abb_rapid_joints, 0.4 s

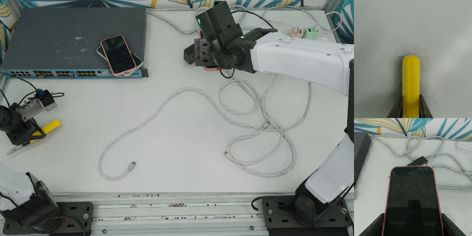R joints 36 95 66 -19 27 23, 400 -111 157, 74 0 -67, 2 -100 3, 74. L joints 32 90 43 -41 20 82, 232 384 22, 19 -27 -94, -77 -64 3, 20. Camera -141 2 714, 51 -1 -86, -2 -100 -1
T_ROB_R: MoveAbsJ [36.1,94.5,65.8,-18.7,26.6,23.0], vmax, fine, tool0;
T_ROB_R: g_MoveTo 74.4;
T_ROB_L: MoveAbsJ [32.0,90.4,43.0,-40.8,20.1,81.9], vmax, fine, tool0;
T_ROB_L: g_MoveTo 19.8;

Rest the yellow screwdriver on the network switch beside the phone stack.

T_ROB_R: MoveAbsJ [39.8,102.8,75.4,-18.4,21.1,18.2], vmax, fine, tool0;
T_ROB_R: g_MoveTo 62.8;
T_ROB_L: MoveAbsJ [30.1,87.0,52.5,-54.8,20.1,78.6], vmax, fine, tool0;
T_ROB_L: g_MoveTo 7.3;
